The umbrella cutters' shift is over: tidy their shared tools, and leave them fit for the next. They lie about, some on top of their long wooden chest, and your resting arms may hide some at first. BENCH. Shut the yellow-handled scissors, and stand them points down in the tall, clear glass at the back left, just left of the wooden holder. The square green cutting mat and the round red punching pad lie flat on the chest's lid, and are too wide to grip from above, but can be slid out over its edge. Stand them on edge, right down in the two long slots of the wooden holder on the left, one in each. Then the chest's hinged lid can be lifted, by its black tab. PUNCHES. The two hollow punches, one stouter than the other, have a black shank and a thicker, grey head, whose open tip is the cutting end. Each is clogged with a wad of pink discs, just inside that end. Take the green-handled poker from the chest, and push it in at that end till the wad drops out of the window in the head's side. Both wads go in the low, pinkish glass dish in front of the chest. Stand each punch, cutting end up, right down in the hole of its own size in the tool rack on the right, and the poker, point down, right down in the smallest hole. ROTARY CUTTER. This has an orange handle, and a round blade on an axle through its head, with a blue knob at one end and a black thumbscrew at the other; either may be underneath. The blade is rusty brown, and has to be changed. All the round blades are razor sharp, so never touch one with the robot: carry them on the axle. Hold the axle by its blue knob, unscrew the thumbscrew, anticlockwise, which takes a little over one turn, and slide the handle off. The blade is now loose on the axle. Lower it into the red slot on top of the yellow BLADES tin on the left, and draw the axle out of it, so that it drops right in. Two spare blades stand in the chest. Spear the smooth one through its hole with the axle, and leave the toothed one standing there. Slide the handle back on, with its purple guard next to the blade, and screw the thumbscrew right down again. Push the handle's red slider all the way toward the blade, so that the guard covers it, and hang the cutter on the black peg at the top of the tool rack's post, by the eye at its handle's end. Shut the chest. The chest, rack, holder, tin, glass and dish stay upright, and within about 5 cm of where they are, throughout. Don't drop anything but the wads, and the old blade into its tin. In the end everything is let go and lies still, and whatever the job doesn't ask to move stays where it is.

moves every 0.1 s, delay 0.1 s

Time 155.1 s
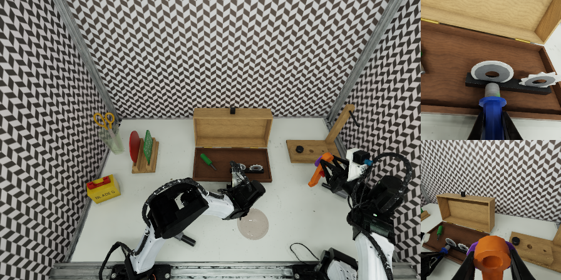C551 R594654347465510593594504535038 L530712362510550586598479501021

L499495502500502496490
L498495501500502497490
L498495501500501497490
L498496501499501497490
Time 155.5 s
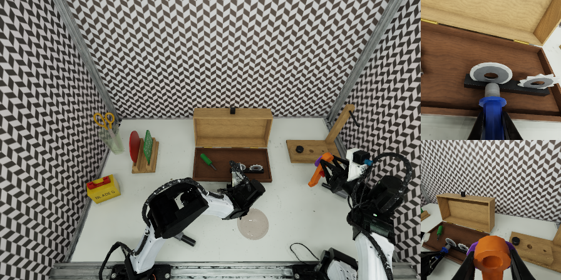C551 R594654347465510593594504535038 L530712362510550586598478501021

L498496501499502497490
L498495501
L499494501
L502491501
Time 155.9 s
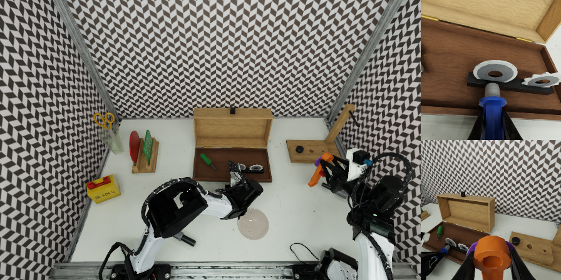C551 R594654347465510593594504535038 L529713362511552585597477501021

L503493501
L502497500
hold
hold
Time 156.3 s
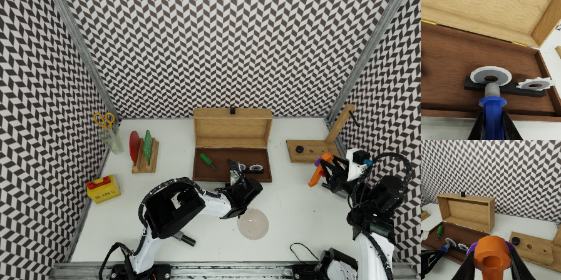C551 R594654347465510593594504535038 L530711363513551585597475499021

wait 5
L500502500
L500503500
L500503501499500501490
L500503502498501501490
L499503503
L499503504
L499502505
L499502505
L500501504
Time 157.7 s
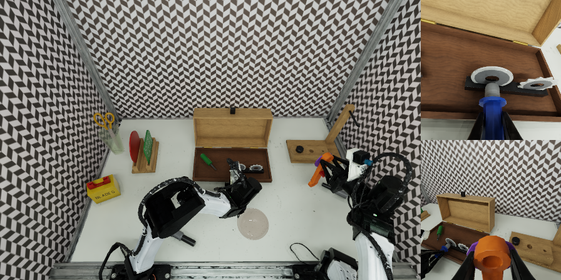C551 R594654347465510593594504535038 L529711363514551585597476499021

L500501503
L501501503
L501501503
L501501503
L500501503
L501501502
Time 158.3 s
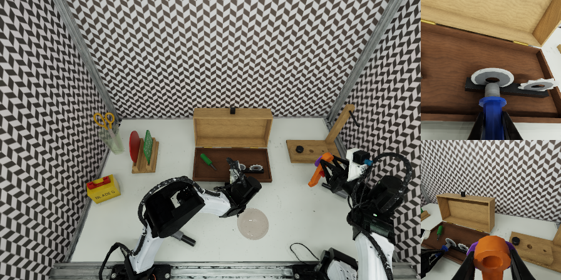C551 R594654347465510593594504535038 L529711364514552585597476499021

L500502500
L500503500
L500503499
L500503499
L500503499
L500503500
L500503500
L500503500
L501502501
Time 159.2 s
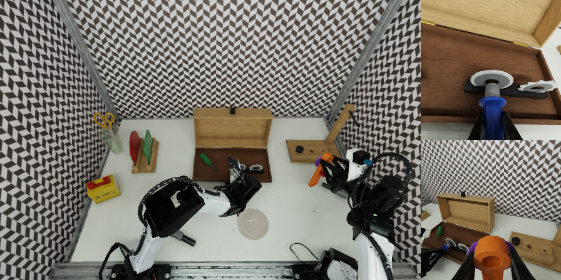C551 R594654347465510593594504535038 L529711364514552584597476499021

L501501502
L501501503
L500501503
L500501504
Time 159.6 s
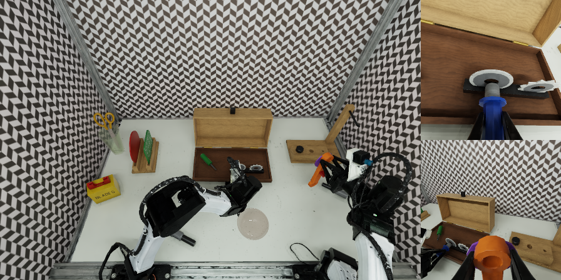C551 R594654347465510593594504535038 L530712365514552584597476499021

L500500505
L500500506
L500500506
L500500507
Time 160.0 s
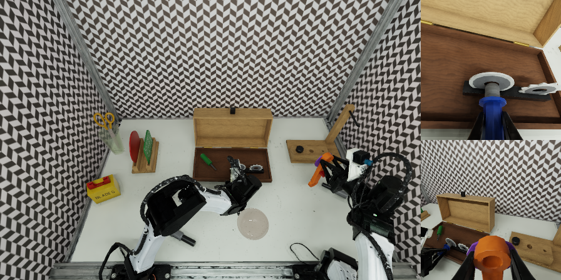C551 R594654347465510593594504535038 L530712366513552584597476499021

L500500508
L500500508
L500500509
L500500509
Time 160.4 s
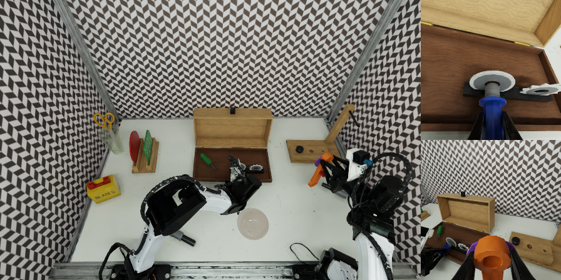C551 R594654347465510593594504535038 L530712366513553584597477499021

L500500509
L500500509
L500500509
L500500509
L500499509
L500500509
L500499509
L500499509
L500500509
L500499509
L500499509
L500499509
L500499506500499497490
L499499502500498497490
L499498497500498497490
L499498491500498497490
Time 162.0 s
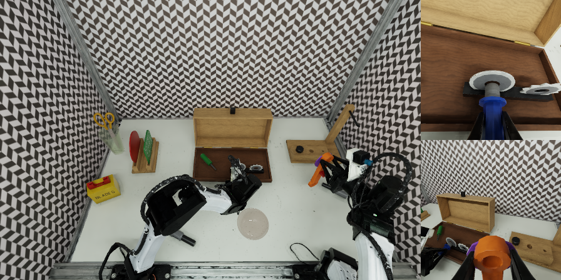C551 R594654347465510593594504535038 L530712366513553584597478499021

L499498487
L498498485500499499490
L497497484
L496496487
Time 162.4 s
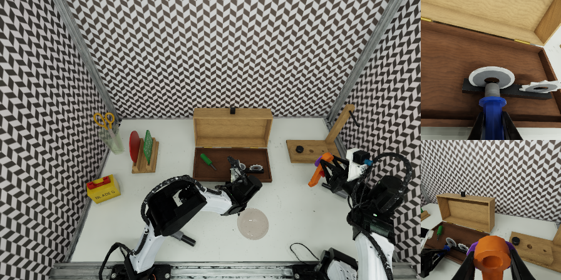C551 R594654347465510593594504535038 L530713365514553583597476499021

L495493490502499499490
L495492492
L494492496
L494492500
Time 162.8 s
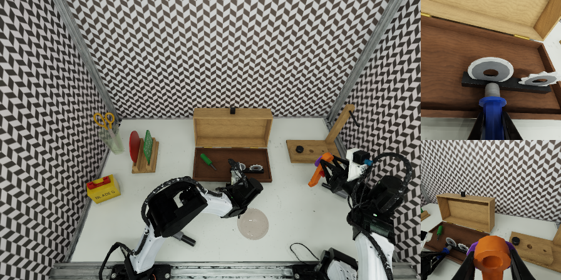C551 R594654347465510593594504535038 L530714363514554583597477499021

L494492501
L495492502
L496492501
L496492501
L496492501
L496492501
L496492501
L496492501
L497492501
L498492501
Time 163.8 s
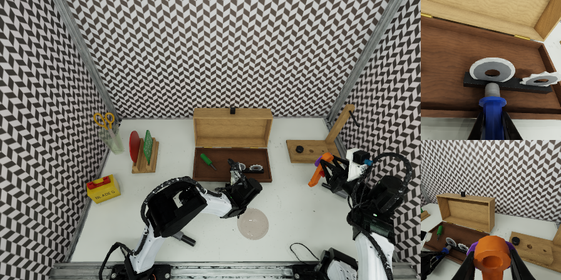C551 R594654347465510593594504535038 L530714363514553584597477499021

L500494501
L501497500
hold
hold
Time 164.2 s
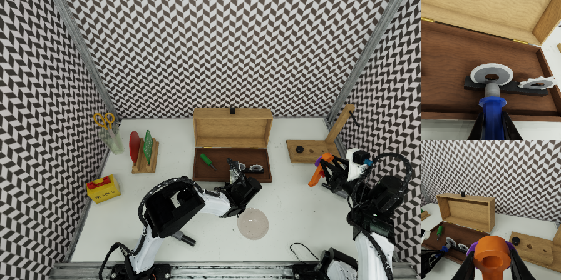C551 R594654347465510593594504535038 L529712363514552584597475499021

hold
L500500501
hold
L500500503
L500500505
L500499507
L501499508
L502499508
L504499508
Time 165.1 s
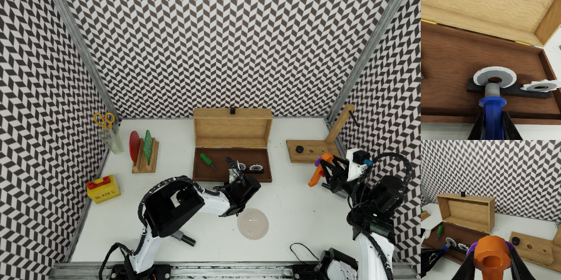C551 R594654347465510593594504535038 L528712365513552584597476500021

L506499508
L507500509
L507501509
L506504509
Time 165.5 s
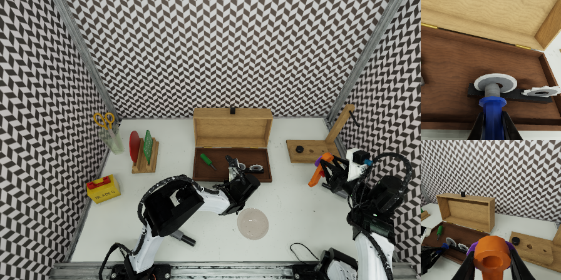C551 R594654347465510593594504535038 L528710366513551585597476500021

L506505510
L506505511
L506505510
L506505510
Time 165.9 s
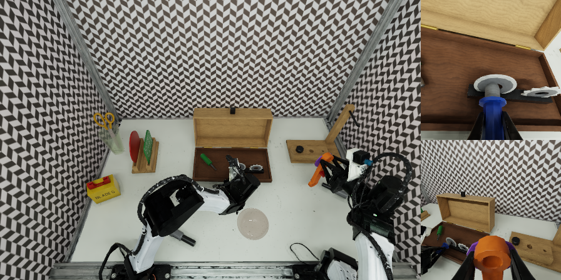C551 R594654347465510593594504535038 L528710366513551585597477499021

L506505510
L506505510
L506505510
L506504510
L505504510
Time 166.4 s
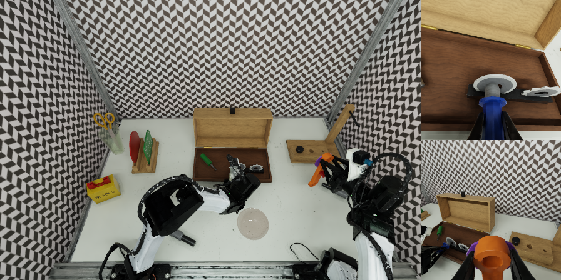C551 R594654347465510593594504535038 L528710366513552585597478499021

L505504510
L505504510
L505504510
L505504510
L505504510
L505504510
L505504507499500498490
L505504503499499497490
L504503498
L504503492
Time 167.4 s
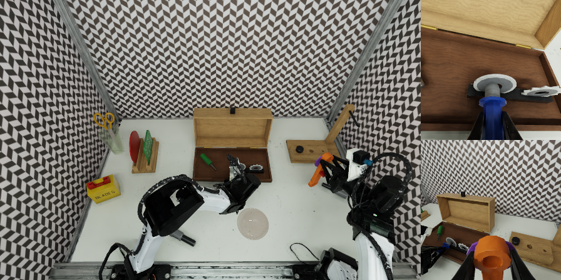C551 R594654347465510593594504535038 L528711366512552584597478499021

L504503488
L504502485499500499490
L502502484
L502502485
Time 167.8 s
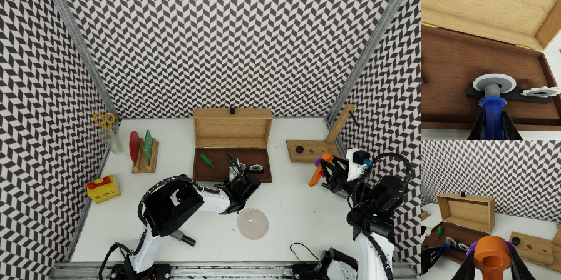C551 R594654347465510593594504535038 L529711366513552584597476500021

L500502486500501501490
L499501489
L498501493
L499498498
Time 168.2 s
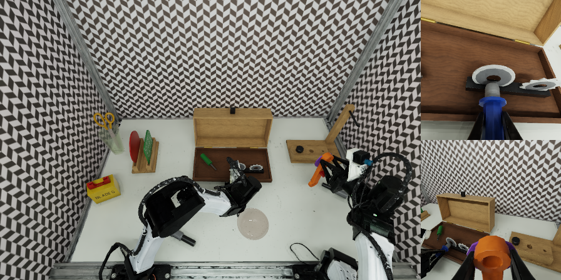C551 R594654347465510593594504535038 L529712364513553584597476500021

L500497499
L500498499
L501498499
L501498499
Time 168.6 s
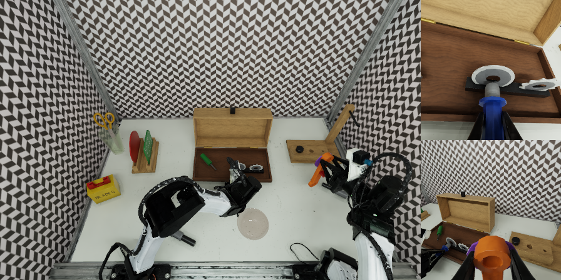C551 R594654347465510593594504535038 L529712364514552584597476499021

L501499499
hold
L501499498
L501499498
L501499498
L501499498
L501499498
hold
L501499498
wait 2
L500499500
hold
L500500502
L500500503
L500500504
L501500505
L501500506
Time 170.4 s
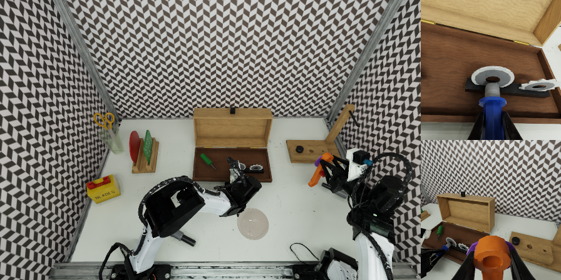C551 R594654347465510593594504535038 L529711364514552584597476499021

L502500508
L502500509
L503500510
L503502510
